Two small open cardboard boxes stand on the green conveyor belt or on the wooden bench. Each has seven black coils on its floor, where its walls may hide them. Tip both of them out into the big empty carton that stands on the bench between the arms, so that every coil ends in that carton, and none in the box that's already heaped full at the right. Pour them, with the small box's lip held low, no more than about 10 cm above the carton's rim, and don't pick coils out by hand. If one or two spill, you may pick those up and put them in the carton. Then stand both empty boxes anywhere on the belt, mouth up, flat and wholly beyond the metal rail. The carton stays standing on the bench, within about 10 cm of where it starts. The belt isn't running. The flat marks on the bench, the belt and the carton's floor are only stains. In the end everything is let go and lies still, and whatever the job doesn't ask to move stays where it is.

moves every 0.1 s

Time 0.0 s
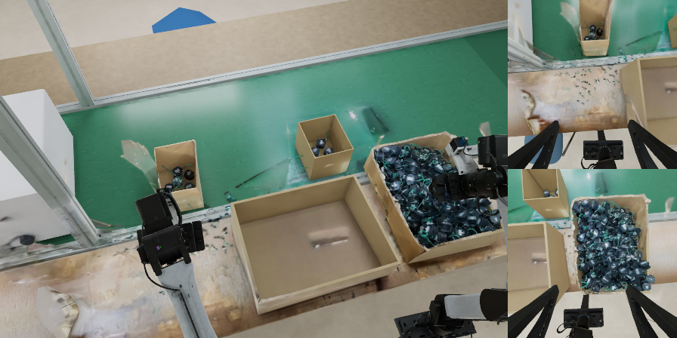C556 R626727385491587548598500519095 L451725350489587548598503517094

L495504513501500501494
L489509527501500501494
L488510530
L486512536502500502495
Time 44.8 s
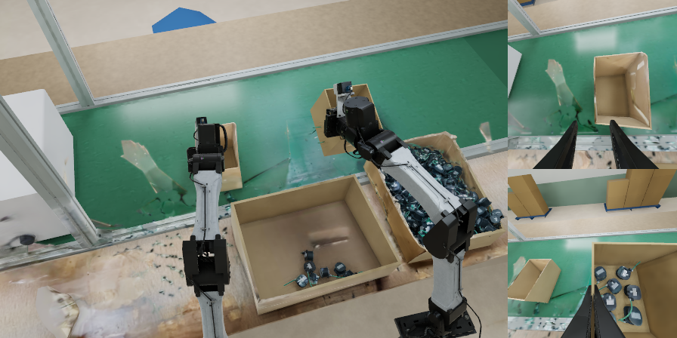C556 R554719444469540586595511529003 L460750429476572566597513521045

R513422455516497523497
R508437457513497522497
R502451460511496521497
R499462465509496520497
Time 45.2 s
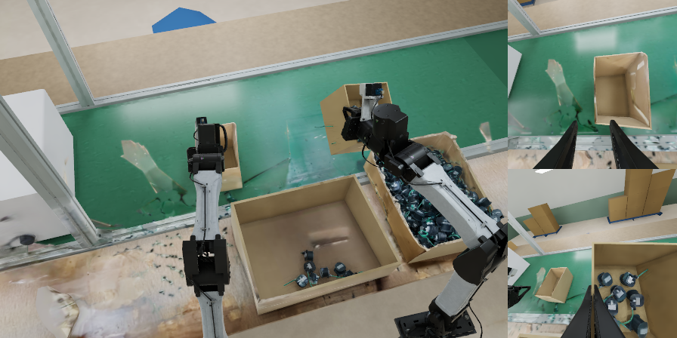C556 R559701428464526589592522531003 L460750429476572566597513521045

R496476477507497516497
R496481476505497517497
R495481472505498519497
R497480463505497521497
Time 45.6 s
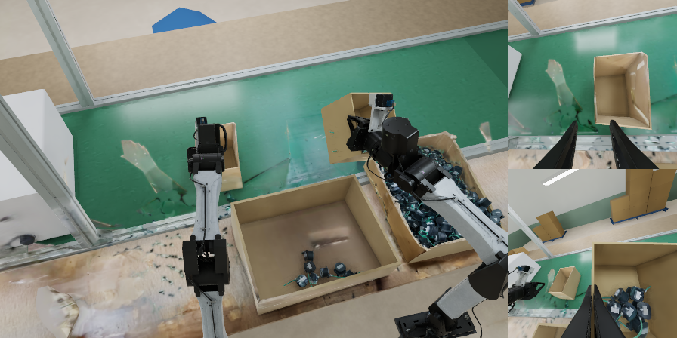C556 R560700418461523589590531532003 L460750429476572566597513521045

R496478471506498519497
R495478471505499523497
R493482471504500526497
R491490472503499525497
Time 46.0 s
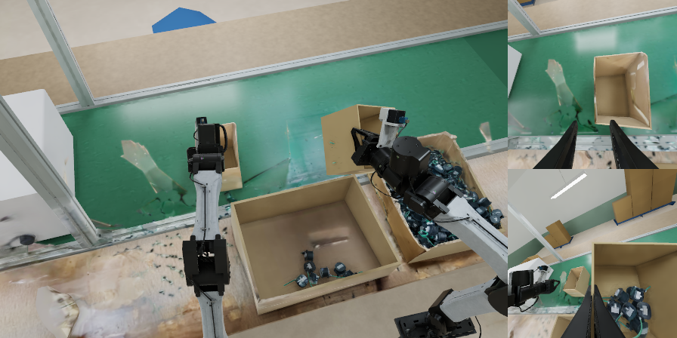C556 R560698406458517589585543532003 L460750429476572566597513521045

R486494473501499528497
R482493476500500531497
R478493479500501535497
R476492482499500536497
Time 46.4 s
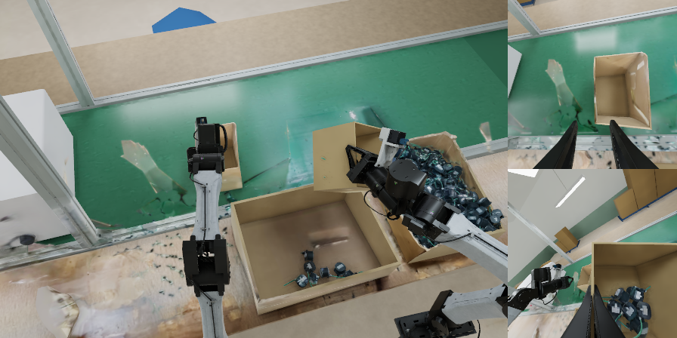C556 R555701396455513589575559530003 L460750429476572566597513521045

R481488490501500531497
R484486494501501530497
R486485496501501529497
R486487496501500528497
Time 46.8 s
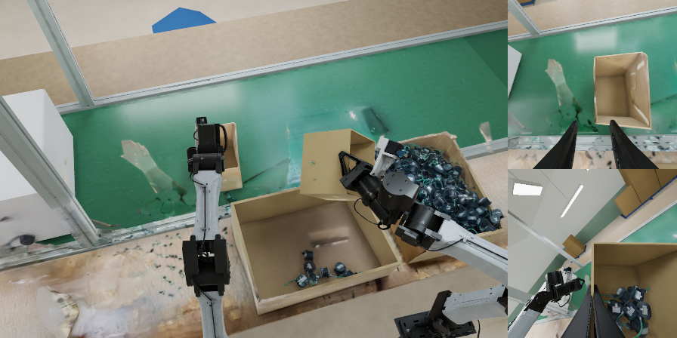C556 R551702393456507589566570527003 L460750429476572566597513521045

R484490496501499526497
R484492496500498524497
R485493497500498523497
R484495497500497522497
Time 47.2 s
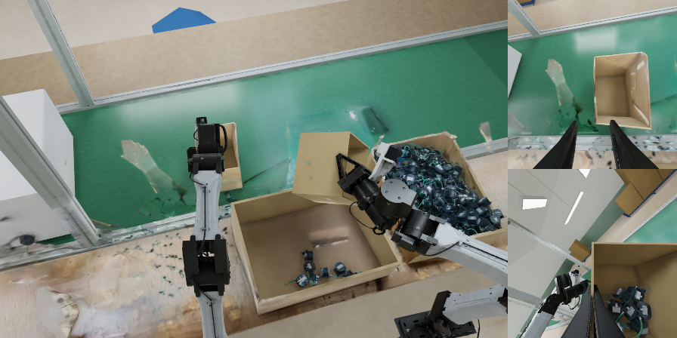C556 R549701391457501590556579526003 L460750429476572566597513521045

R483497498500497521497
R483498498500497519497
R484497500500497517497
R486497501500497515497
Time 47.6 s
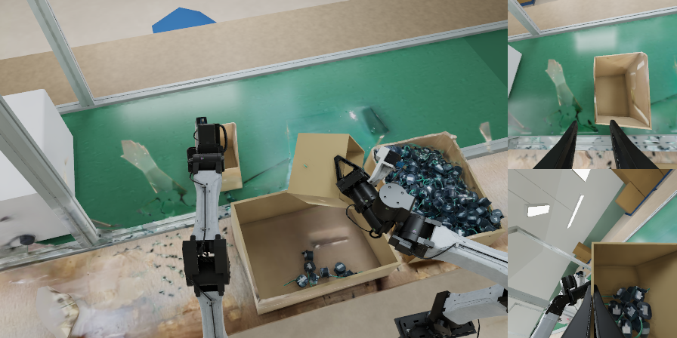C556 R548700390457499590550583525003 L460750429476572566597513521045

R487498502501496513497
R487498502501496512497
R486499502501496511497
R486498502501496511497
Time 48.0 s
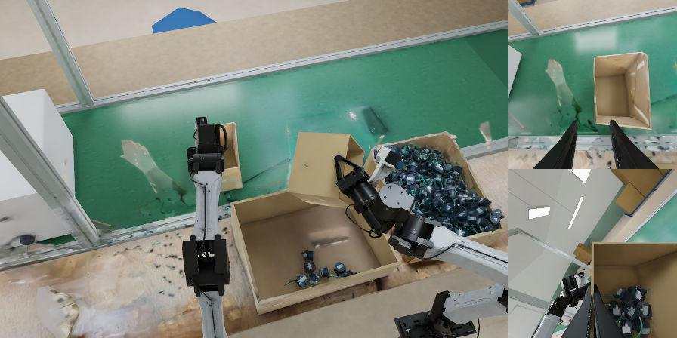C556 R548700390458498591549584525003 L460750429476572566597513521045

R486498502501496511497
R486499501500495511497
R486499501500495511497
R486499501500495511497
R486499501501495511497
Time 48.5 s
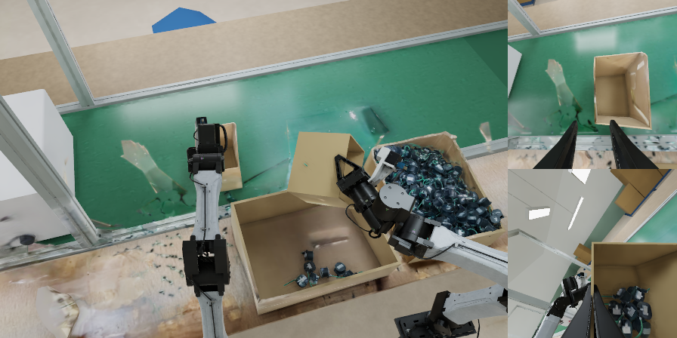C556 R548700390458498591549584524003 L460750429476572566597513521045

R486499501501495510497
R486499501501495510497
R486498501501495510497
R486498501501495510497
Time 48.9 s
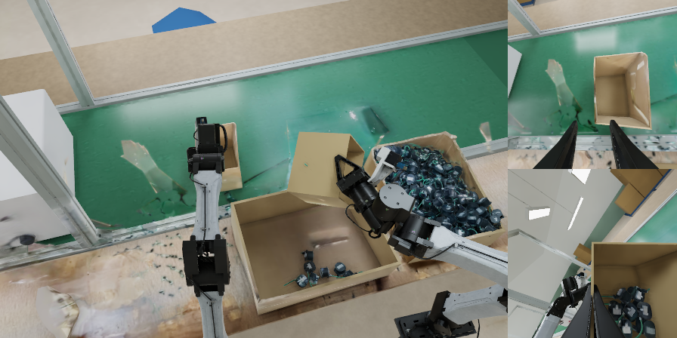C556 R548700390458498591549584524003 L460750429476572566597513521045

R482508497498495517497
R479518493496494523497
R477526489494493530497
R477528487493492534497
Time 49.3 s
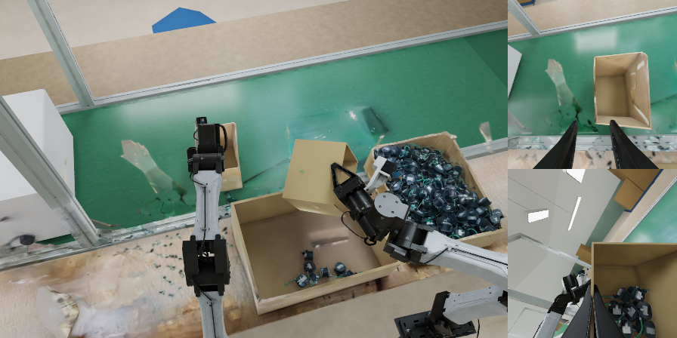C556 R546706388458498591543588522003 L460750429476572566597513521045

R480522487493492538497
R485515487493493541497
R490508487494493543497
R492505487494493544497
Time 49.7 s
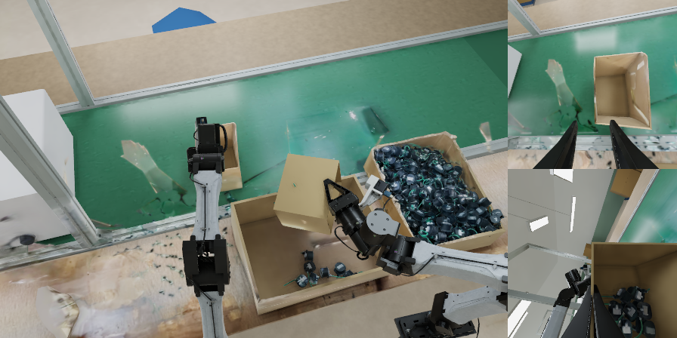C556 R543718383456496590521597515003 L460750429476572566597513521045

R494504488494492545497
R495504488494491545497
R497504487494489545497
R498503487494488545497
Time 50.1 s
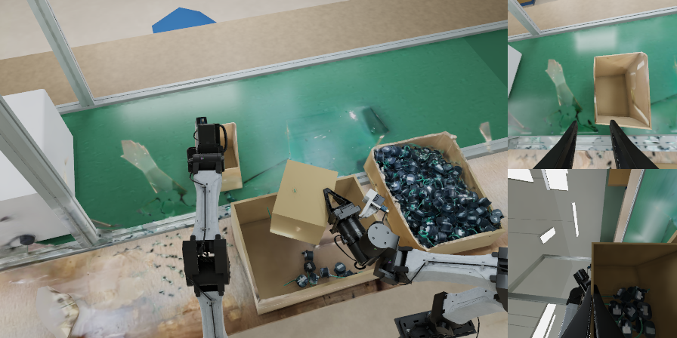C556 R543723380456491589499600510003 L460750429476572566597513521045

R498496489496489539497
R498494490496489538497
R499493490496489538497
R499494490496488537497
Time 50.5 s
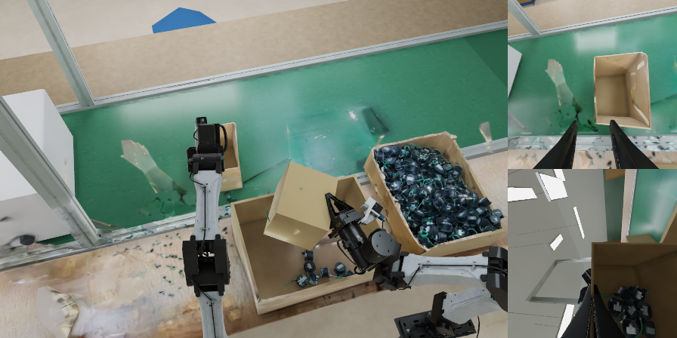C556 R545726379456485589477597505003 L460750429476572566597513521045

R498497491496487535497
R498497492496487533497
R498500492496486531497
R498496493498487528497
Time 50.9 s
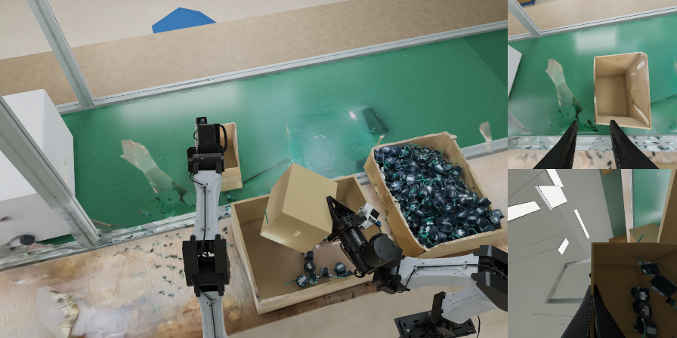C556 R546728378456481588460592500003 L460750429476572566597513521045

R498495494498486528497
R498498496498485527497
R496505496498486521497
R493514497497488512497
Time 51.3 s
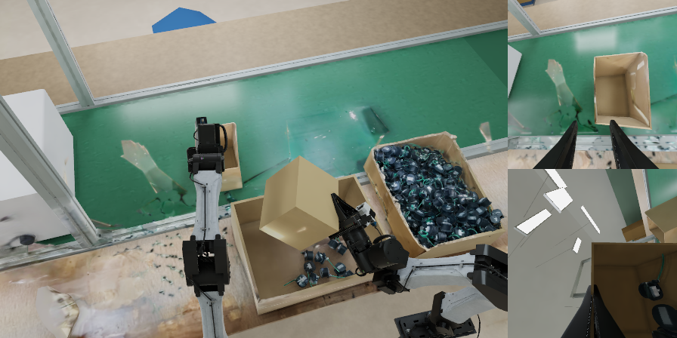C556 R547721377457469585439579498003 L460750429476572566597513521045

R491520498497490505497
R490524499497491500497
R488529500497492495497
R485534500496492492497
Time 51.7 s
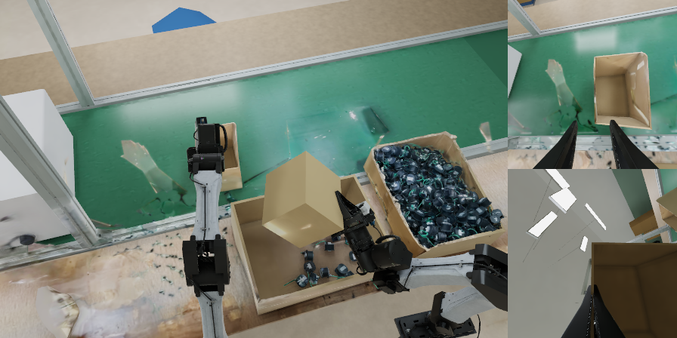C556 R549717376459463583431572498003 L460750429476572566597513521045

R484536500496493491497
R484536500496493490497
R484536501496493490497
R484537501496493490497
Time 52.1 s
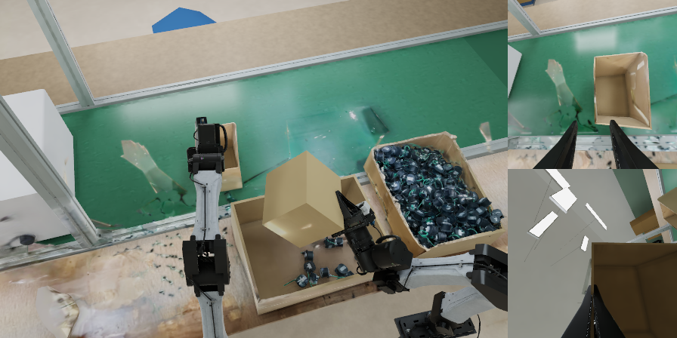C556 R549717376459463583431572498003 L460750429476572566597513521045

R484537501496493490497
R484537501496493490497
R483538501496493489497
R483538501496493489497
R483539501496493489497
R483538501496493489497
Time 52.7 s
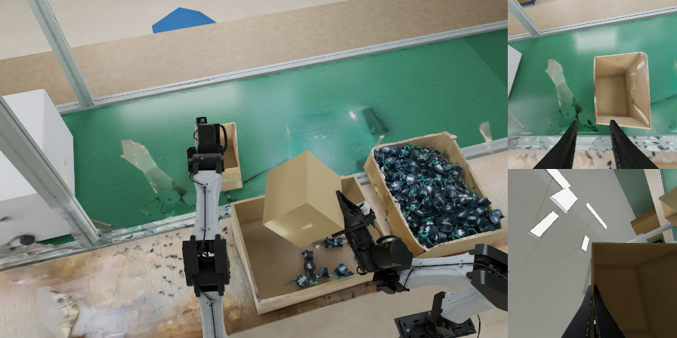C556 R549717376459462583430571498003 L460750429476572566597513521045

R483539501496493489497
R483539501495493489497
R483539501495493489497
R483539501495493489497
R483539501496493488497
R483539501496493488497
R484537501496494489497
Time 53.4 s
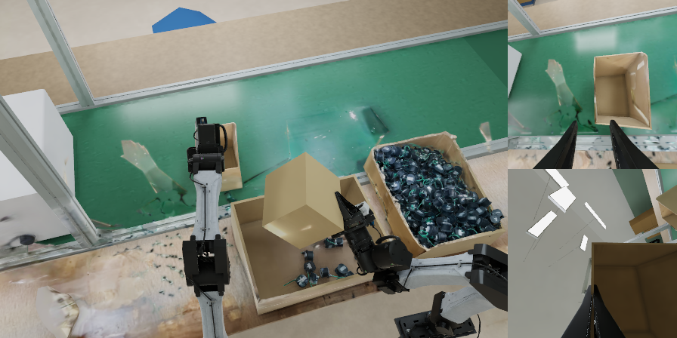C556 R549718376458463583431572497003 L460750429476572566597513521045

R485533501496494490497
R486533501496495490497
R486532501496495490497
R486532501496495490497
R483528509498496485497
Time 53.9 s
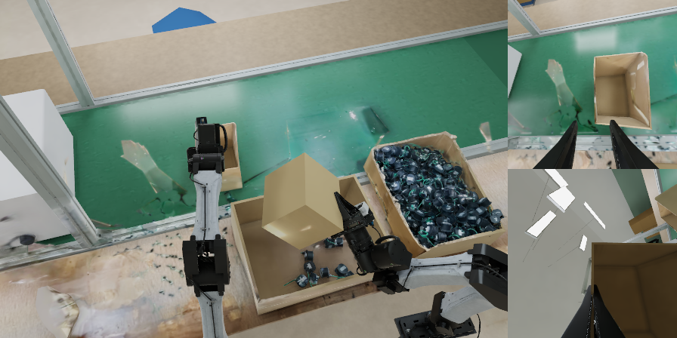C556 R548719376457464583431573496003 L460750429476572566597513521045

R480523517500498479497
R476517526502500473497
R473509530504501469497
R472508531504501466497
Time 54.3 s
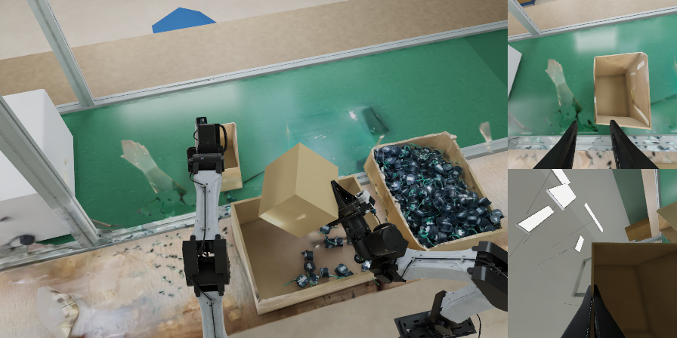C556 R546715384457466584443582503003 L460750429476572566597513521045

R472512532503501463497
R472515533503501462497
R473517535502500461497
R474520536502500461497
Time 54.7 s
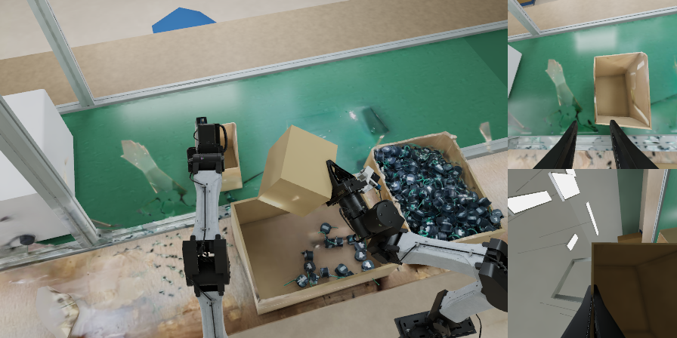C556 R544708393455470584462592512003 L460750429476572566597513521045

R474523538501500460497
R475527539500499460497
R477528540500499460497
R479529540499498460497
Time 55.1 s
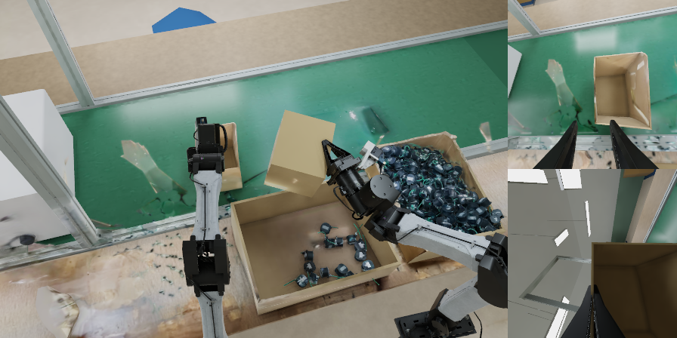C556 R541703406453479586493598520003 L460750429476572566597513521045

R481531540499498461497
R483534541499497461497
R484537541498497462497
R486541542497496462497
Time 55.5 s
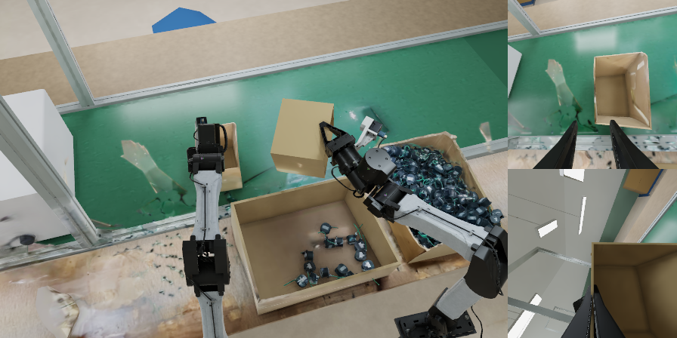C556 R541700416451487586518595524003 L460750429476572566597513521045

R487543541497495462497
R490547541497494462497
R492551541496494463497
R494555541496493463497
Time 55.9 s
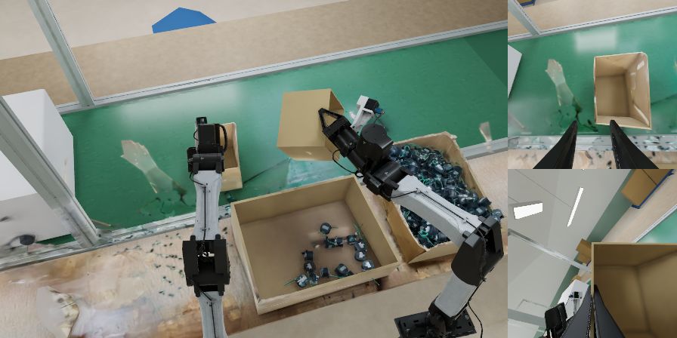C556 R542702430450500586548583528003 L460750429476572566597513521045

R495558541495493464497
R497561541495492464497
R499563540495492465497
R501566539495491466497
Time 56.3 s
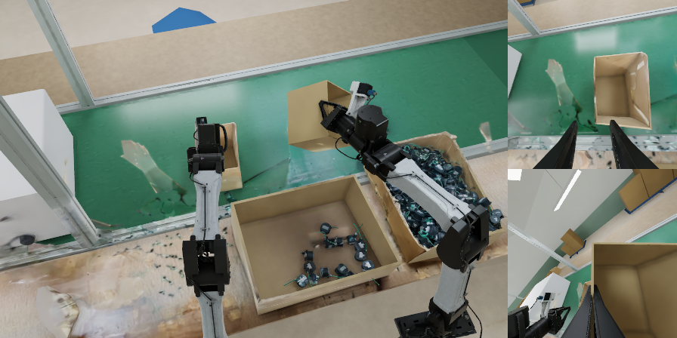C556 R544708441450511586567568530003 L460750429476572566597513521045

R503568539494490466497
R500560528493491474497
R502561526493491475497
R503563525493491475497
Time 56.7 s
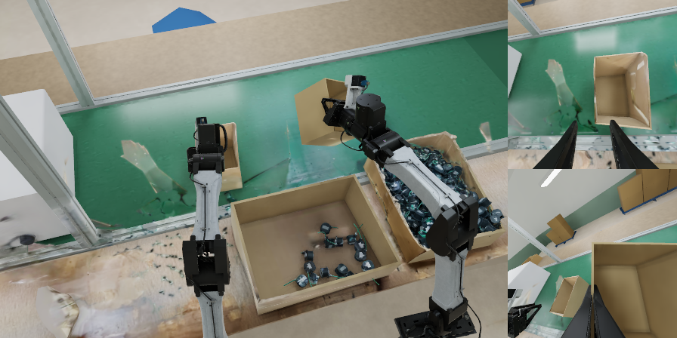C556 R548717452451524584581547534003 L460750429476572566597513521045

R502558524493491479497
R504565525491491479497
R508571525490492478497
R508569523490492479497
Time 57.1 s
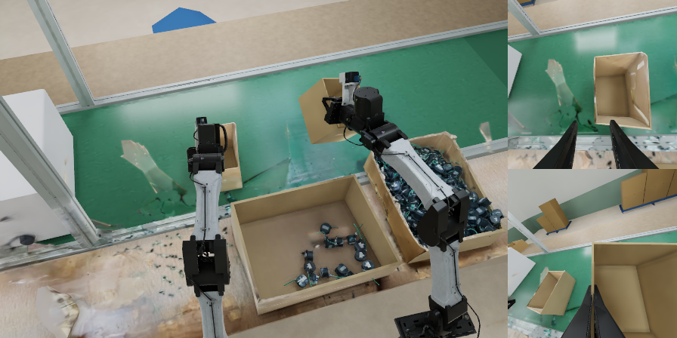C556 R551725459452533581587532538003 L460750429476572566597513521045

R509574520489492479497
R509578518488491479497
R510580517488491479497
R507569512488493485497
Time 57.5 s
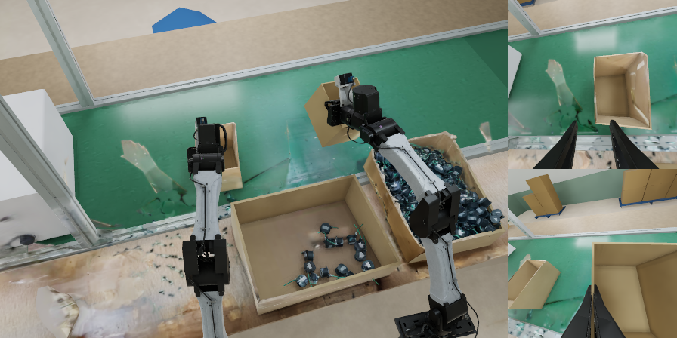C556 R555736465455544578589517542003 L460750429476572566597513521045

R507571509487494486497
R506573507487493486497
R507577509487493486497
R506571507487494488497
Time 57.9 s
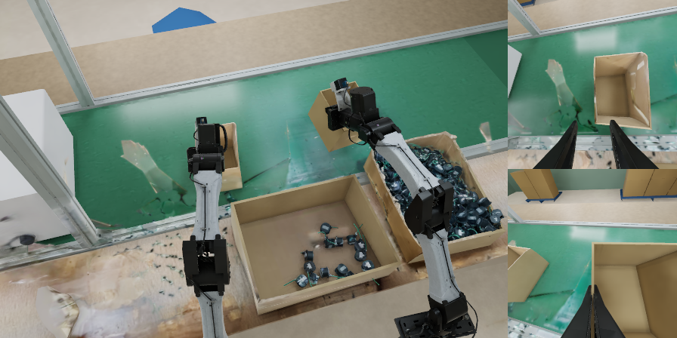C556 R558747468458552574589509544003 L460750429476572566597513521045

R507576506486495489497
R506577504486495489497
R505578504486495489497
R504569502487496491497
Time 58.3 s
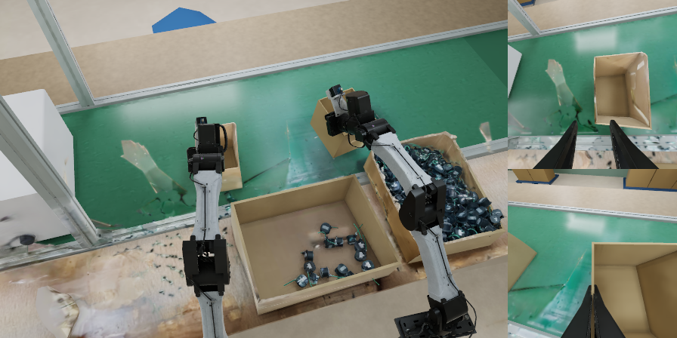C556 R559758470461559570588503547003 L460750429476572566597513521045

R504568499488497493497
R505564497489498495497
R504563497490498496497
R504561498491498497497
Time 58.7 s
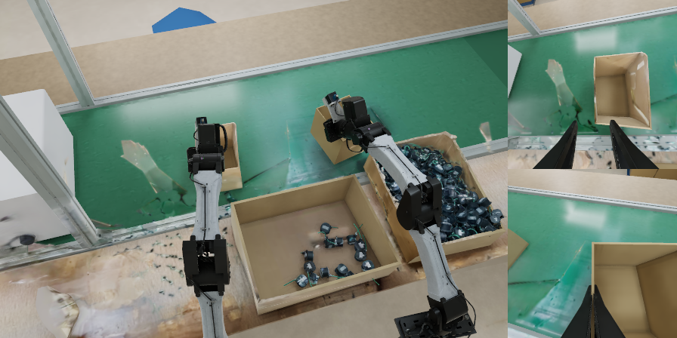C556 R560767470462564567588501548003 L460750429476572566597513521045

R503552499492498498497
R503549499493499498497
R503548499493499499497
R503552497492499498497
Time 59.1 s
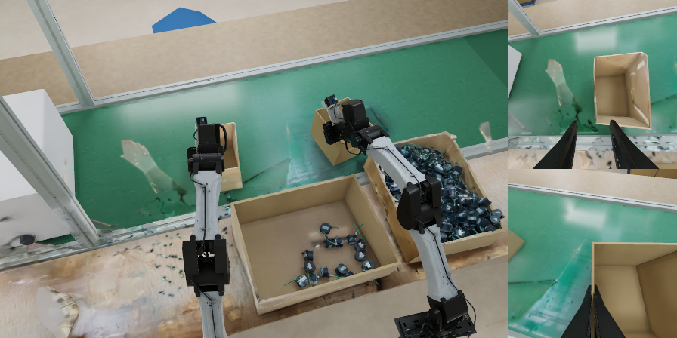C556 R560770471462563568587501549003 L460750429476572566597513521045

R503551496491499498497
R503548497492499499497
R503549497492499499497
R503550496491499499497
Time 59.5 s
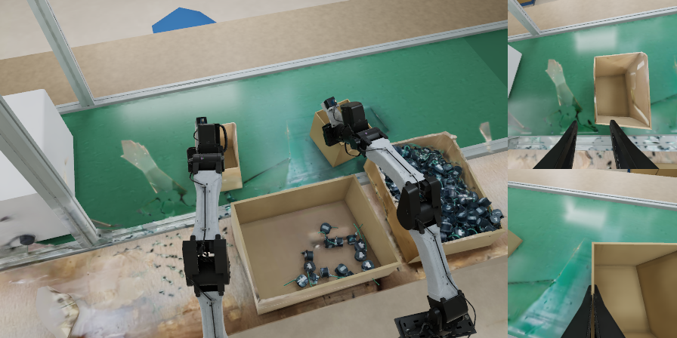C556 R560773471462563568587500549003 L460750429476572566597513521045

R503547495491499498497
R504544496492499499497
R504545495491499498497
R504545495491499498497
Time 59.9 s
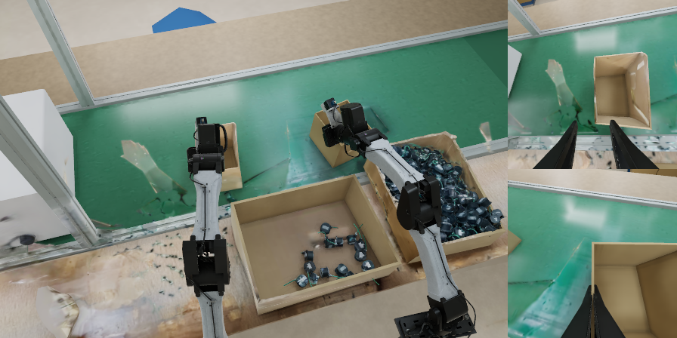C556 R560773471462563568587500549003 L460750429476572566597513521045

R504542495491499498497
R504542495491499498497
R504542495491499499497
R504542495491499499497
R504542495491499499497
R504543495491499498497
R504543494491499498497
R504540495491500498497
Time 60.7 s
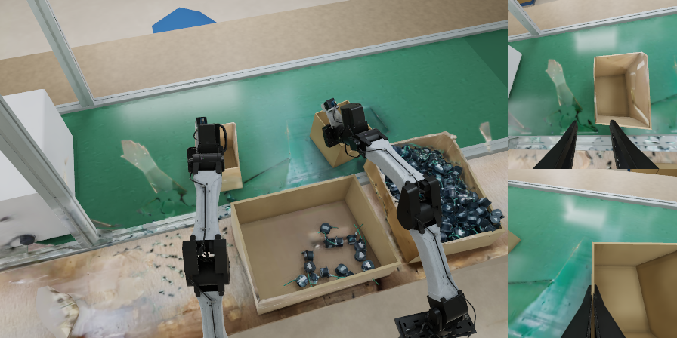C556 R560774471462563568587500549003 L460750429476572566597513521045

R503540494491499498497
R503540494491499498497
R503540494491500498497
R503540494491500498497
R503540494491499498497
R503540494491499498497
R503540495491500498497
R503540494491500498497
R503540494491499498497
R503540494491499498497
R503540494491500498497
R503540494491500498497
R503540494491499498497
R503534494491499498540
R503528494491499498540
R503522494491500498530
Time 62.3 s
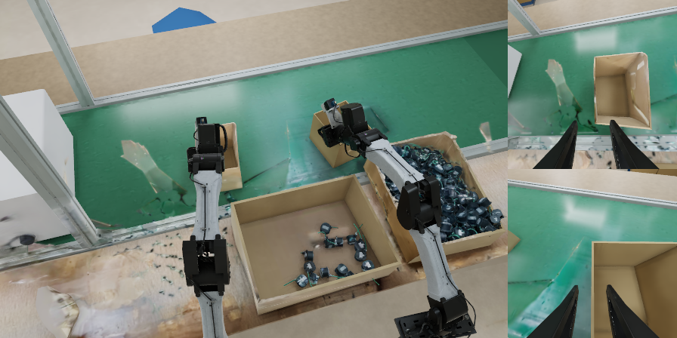C556 R560774471462563568587500549042 L460750429476572566597513521045

R503516494491500498505
R503512494491500498500
R504513493491500498500
R505509491491499498500
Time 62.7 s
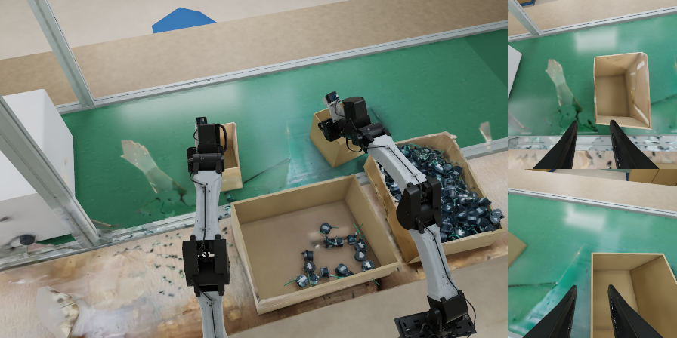C556 R560766472462561569587500549045 L460750429476572566597513521045

R506505489491499498500
R509488483492499499500
R512473477493500499500
R518470465491499499500
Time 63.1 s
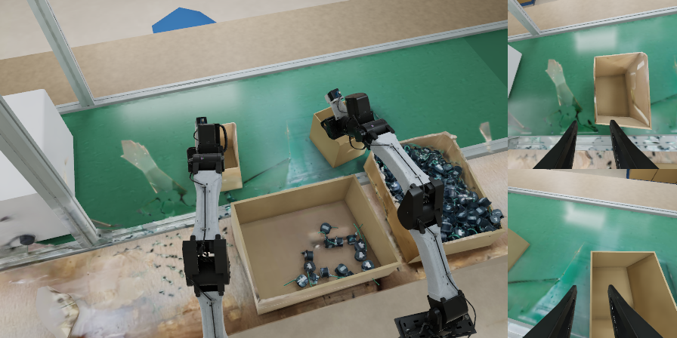C556 R562761469463564567587500548045 L460750429476572566597513521045

R523461457491499499500
R521471460493499499500
R516489469493499499500
R509511477492499499500
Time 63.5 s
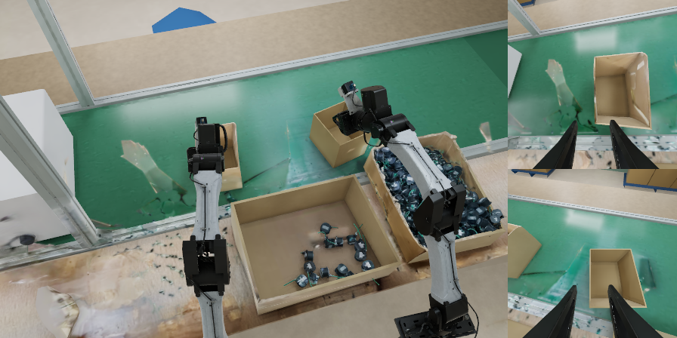C556 R568745460463563568588500548045 L460750429476572566597513521045

R505523483491499499500
R505522485491499499500
R505511487494499500500
R505501486496499501500
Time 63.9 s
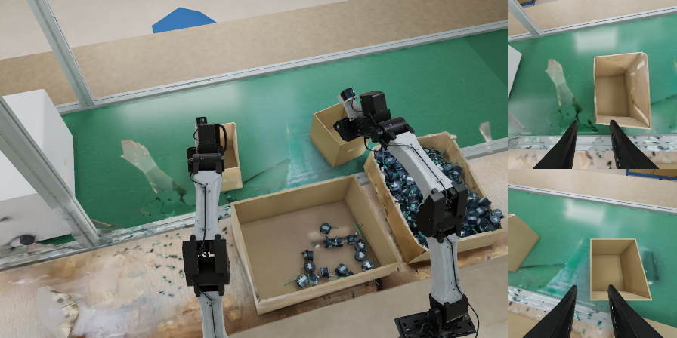C556 R569750457464567565588500548045 L460750429476572566597513521045

R505499487497499501500
R504501490497499501500
R502505493497498501500
R502509494496498501500
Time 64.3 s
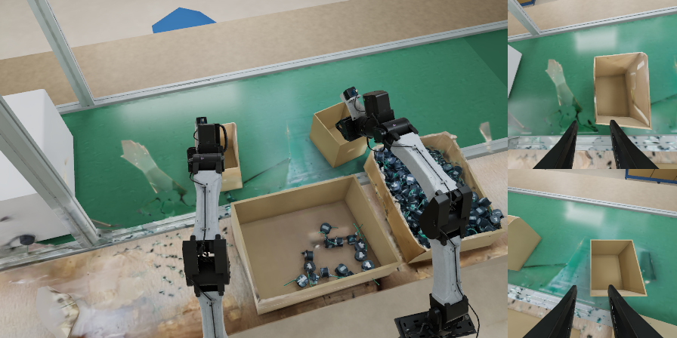C556 R570748456464566566588500548045 L460750429476572566597513521045

R502511493495499501500
R501509493495499501500
R500508493496499501500
R500508493496499501500
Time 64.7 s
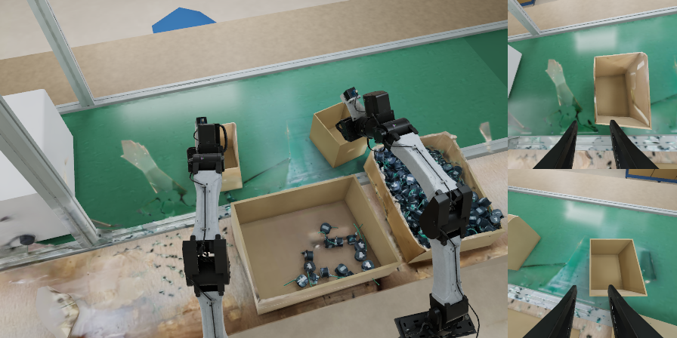C556 R570748456464566566588500548045 L460750429476572566597513521045

R500508493496499501500
R500507493496499501500
R500507493496499501500
R500505494496499501500
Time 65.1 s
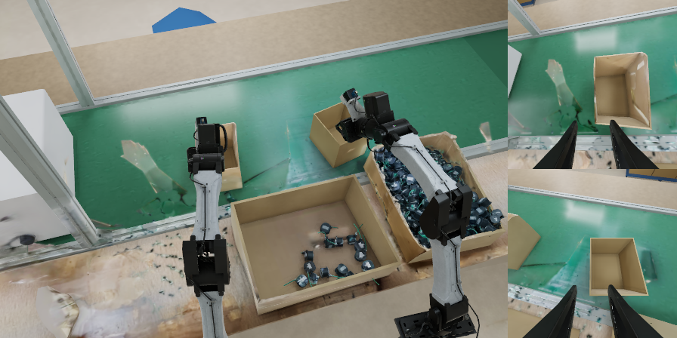C556 R570749455464567565588500548045 L460750429476572566597513521045

R500505494496499501500
R500504494496499501500
R501504494496499501500
R501504494496499501500
R501504494496499501500
R501505495496499500500
R501505495496499500500
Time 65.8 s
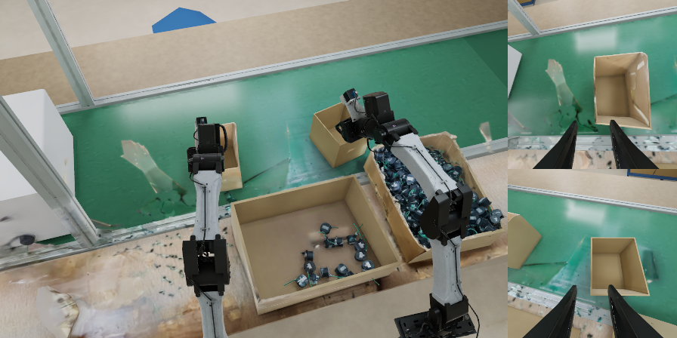C556 R570749455463567564587501549045 L460750429476572566597513521045

R501504495497500500500
R501503496
R501502497
R501502496
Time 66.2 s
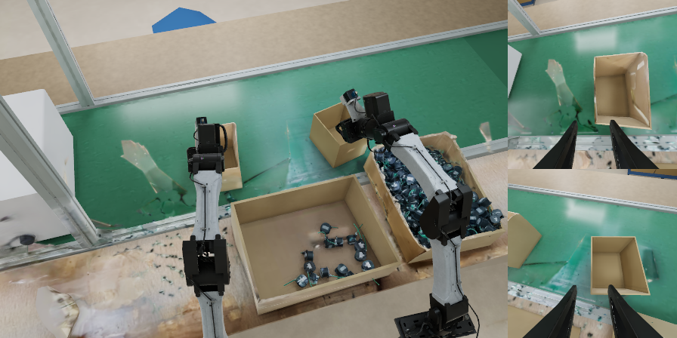C556 R570749455463567564587501549045 L460750429476572566597513521045

R501502497
R501502497
R501503496
R501502497
